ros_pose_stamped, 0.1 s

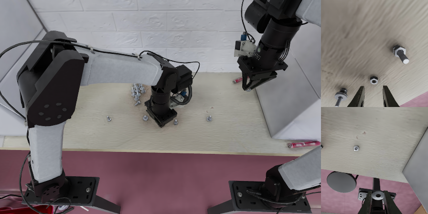R 263 -249 193, -1 -1 -100, 23 -97 1, 19. L 231 16 27, -3 4 -100, -78 -62 0, 28. Camera -83 -5 556, 59 3 -81, 3 -100 -2
right_pose: {position: {x: 0.2628, y: -0.2492, z: 0.1927}, orientation: {x: 0.993, y: 0.117, z: -0.007, w: 0.003}}
right_gripper: {position: 0.0186}
left_pose: {position: {x: 0.2309, y: 0.0163, z: 0.0274}, orientation: {x: -0.900, y: 0.435, z: 0.021, w: 0.011}}
left_gripper: {position: 0.0284}

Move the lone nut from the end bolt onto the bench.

right_pose: {position: {x: 0.2627, y: -0.2491, z: 0.1924}, orientation: {x: 0.993, y: 0.117, z: -0.008, w: 0.004}}
right_gripper: {position: 0.0140}
left_pose: {position: {x: 0.2427, y: 0.0251, z: 0.0864}, orientation: {x: -0.916, y: 0.400, z: -0.004, w: -0.001}}
left_gripper: {position: 0.0324}
